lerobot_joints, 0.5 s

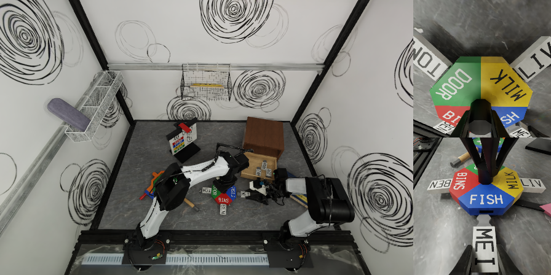R joints -3 90 27 -23 -62 -85, 202 -164 36, 8 88 -47, 100 -9 -1, 26. L joints -58 122 100 -69 0 -97, 220 -40 68, 0 0 -100, 63 -77 0, 26. Camera -137 52 894, 64 -1 -77, 0 -100 1
{"right_j1.pos": -2.8, "right_j2.pos": 90.5, "right_j3.pos": 26.7, "right_j4.pos": -22.5, "right_j5.pos": -62.4, "right_j6.pos": -84.8, "right_grip.pos": 28, "left_j1.pos": -58.4, "left_j2.pos": 121.5, "left_j3.pos": 100.4, "left_j4.pos": -69.1, "left_j5.pos": 0.2, "left_j6.pos": -97.0, "left_grip.pos": 28}

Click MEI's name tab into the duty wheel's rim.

{"right_j1.pos": -2.7, "right_j2.pos": 90.5, "right_j3.pos": 26.7, "right_j4.pos": -21.5, "right_j5.pos": -62.5, "right_j6.pos": -83.7, "right_grip.pos": 20, "left_j1.pos": -58.4, "left_j2.pos": 121.5, "left_j3.pos": 100.4, "left_j4.pos": -69.1, "left_j5.pos": 0.2, "left_j6.pos": -97.0, "left_grip.pos": 21}
